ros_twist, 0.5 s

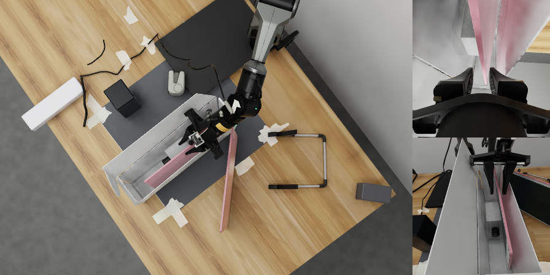R 381 144 199, 75 -6 -66, 2 100 -7, 24. Camera 413 272 1483, -7 -9 -99, -81 59 0

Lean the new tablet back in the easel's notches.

twist: {linear: {x: -0.002, y: 0.015, z: -0.008}, angular: {x: 0.22, y: 0.00, z: 0.10}}
gripper: {position: 0.011}
